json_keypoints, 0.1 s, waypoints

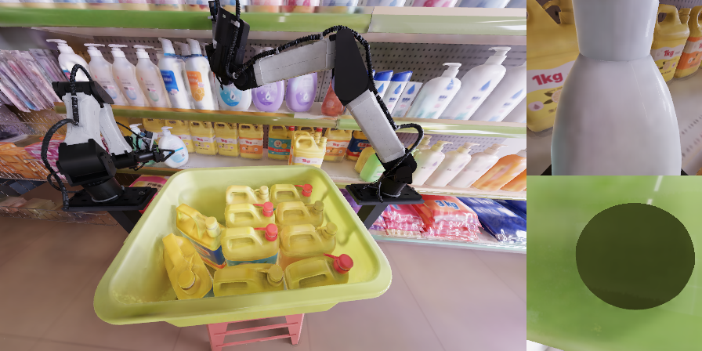R 342 92 515, 99 6 16, 4 -99 11, 36. L 416 464 102, 76 -63 -14, -64 -77 2, 62. Camera -326 -5 495, 79 -5 -61, -5 -100 2
{"right": {"points": [224.0, 84.5, 496.1, 341.1, 119.3, 511.9, 343.5, 64.1, 517.7]}, "left": {"points": [324.3, 539.8, 119.7, 390.0, 432.7, 103.1, 441.7, 495.7, 101.7]}}

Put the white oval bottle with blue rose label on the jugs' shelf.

{"right": {"points": [221.8, 80.1, 512.1, 338.6, 97.7, 535.1, 339.9, 77.7, 535.5]}, "left": {"points": [323.4, 539.2, 116.7, 405.2, 451.3, 96.5, 430.0, 484.4, 95.4]}}
